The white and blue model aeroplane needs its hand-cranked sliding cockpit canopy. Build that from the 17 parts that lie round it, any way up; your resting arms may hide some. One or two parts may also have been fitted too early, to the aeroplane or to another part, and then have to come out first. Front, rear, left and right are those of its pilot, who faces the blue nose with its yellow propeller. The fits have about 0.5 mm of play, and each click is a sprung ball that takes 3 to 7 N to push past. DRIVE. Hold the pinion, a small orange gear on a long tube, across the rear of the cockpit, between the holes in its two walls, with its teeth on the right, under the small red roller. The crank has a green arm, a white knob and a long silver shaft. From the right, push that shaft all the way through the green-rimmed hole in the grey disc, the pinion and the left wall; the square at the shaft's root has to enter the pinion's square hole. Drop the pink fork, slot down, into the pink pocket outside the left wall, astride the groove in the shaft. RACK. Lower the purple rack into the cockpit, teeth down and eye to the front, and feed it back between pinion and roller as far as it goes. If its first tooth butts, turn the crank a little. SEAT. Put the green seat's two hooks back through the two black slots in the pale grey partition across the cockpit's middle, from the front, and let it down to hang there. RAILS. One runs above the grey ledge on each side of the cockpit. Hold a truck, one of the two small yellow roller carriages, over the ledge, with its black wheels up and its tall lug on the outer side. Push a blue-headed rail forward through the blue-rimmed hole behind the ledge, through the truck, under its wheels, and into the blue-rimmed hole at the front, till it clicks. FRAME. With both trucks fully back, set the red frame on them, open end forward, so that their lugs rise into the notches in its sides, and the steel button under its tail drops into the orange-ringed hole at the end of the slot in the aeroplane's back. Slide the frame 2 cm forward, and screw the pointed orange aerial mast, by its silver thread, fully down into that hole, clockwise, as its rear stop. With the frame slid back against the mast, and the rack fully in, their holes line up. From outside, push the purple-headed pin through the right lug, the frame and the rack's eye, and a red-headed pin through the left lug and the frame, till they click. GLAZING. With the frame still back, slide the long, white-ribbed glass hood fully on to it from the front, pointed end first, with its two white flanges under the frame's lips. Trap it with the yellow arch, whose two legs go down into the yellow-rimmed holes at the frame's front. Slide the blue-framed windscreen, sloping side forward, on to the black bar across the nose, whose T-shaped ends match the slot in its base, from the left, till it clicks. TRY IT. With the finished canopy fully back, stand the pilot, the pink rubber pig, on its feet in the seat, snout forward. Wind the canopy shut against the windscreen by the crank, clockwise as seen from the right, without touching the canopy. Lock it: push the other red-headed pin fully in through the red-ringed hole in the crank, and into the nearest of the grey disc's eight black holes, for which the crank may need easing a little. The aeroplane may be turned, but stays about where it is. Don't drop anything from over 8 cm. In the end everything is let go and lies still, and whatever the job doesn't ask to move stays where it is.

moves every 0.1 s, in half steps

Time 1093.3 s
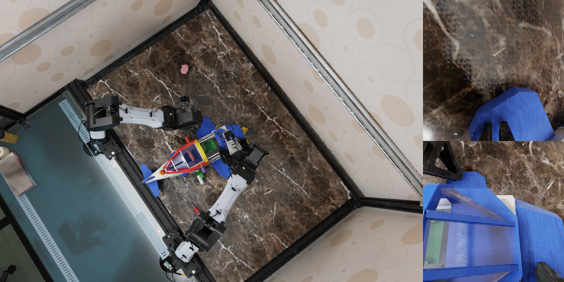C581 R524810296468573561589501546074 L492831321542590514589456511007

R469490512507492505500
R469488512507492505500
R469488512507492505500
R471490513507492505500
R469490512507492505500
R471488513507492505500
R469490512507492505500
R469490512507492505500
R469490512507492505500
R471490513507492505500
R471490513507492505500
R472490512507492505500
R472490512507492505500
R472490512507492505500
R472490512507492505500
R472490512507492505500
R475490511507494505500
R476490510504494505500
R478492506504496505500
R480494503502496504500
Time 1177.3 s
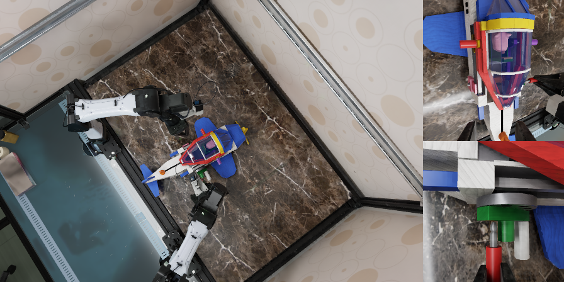C581 R497817253486586550588488547012 L482778302534589470540458418034

hold
R498502496
R498502496
R498502496
R498502496
R497502498
R497502498
R497502498
R497502498
R497502498
R497502498
R497500498
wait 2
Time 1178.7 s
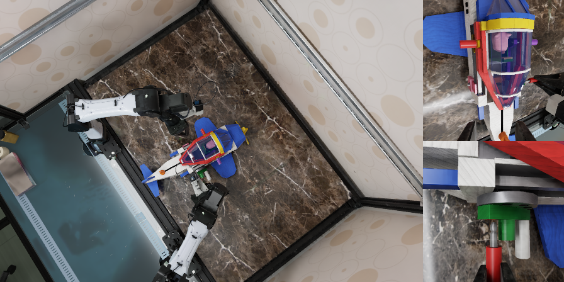C581 R497817253485586549588488547012 L482778302534589470540458418034

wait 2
R496502499
R493504500499498502490
R493504500
R491504499
R492504501
R493506503
R492506504499500502490
R493506507
R491504509
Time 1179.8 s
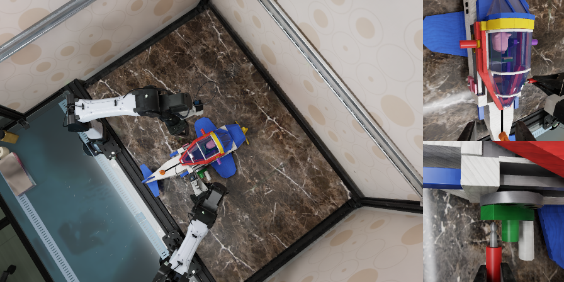C581 R496818253484586548587490547012 L482778302534589470540458418034

R493502510
R495500511
R497500510
R499500512
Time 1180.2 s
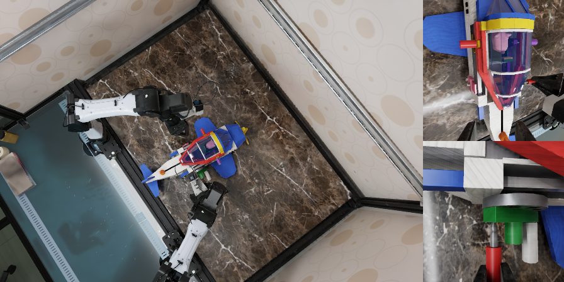C581 R496819253484586547588491547012 L482778302534589470540458418034

R499500512
R499498512
R499496512
R499496512
R499496512
R499496512
